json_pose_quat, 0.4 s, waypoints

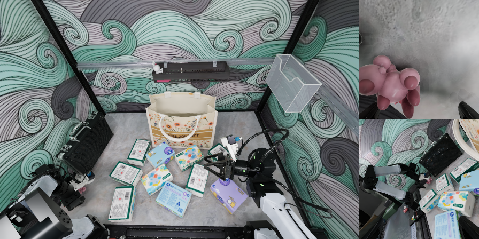R 209 -128 266, 17 99 0, 68 -12 -72, 93. L 157 479 35, 12 14 -98, -67 -72 -19, 93. Camera -65 -48 802, 68 4 -73, 2 -100 -4
{"right": {"position": [0.209, -0.128, 0.266], "rotation": [0.630, -0.677, -0.209, -0.319], "gripper": 0.093}, "left": {"position": [0.157, 0.479, 0.035], "rotation": [0.088, -0.928, 0.362, -0.032], "gripper": 0.093}}

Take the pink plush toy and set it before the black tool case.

{"right": {"rotation": [0.630, -0.677, -0.208, -0.319], "gripper": 0.094}, "left": {"position": [0.155, 0.472, 0.097], "rotation": [0.089, -0.927, 0.361, -0.035], "gripper": 0.094}}
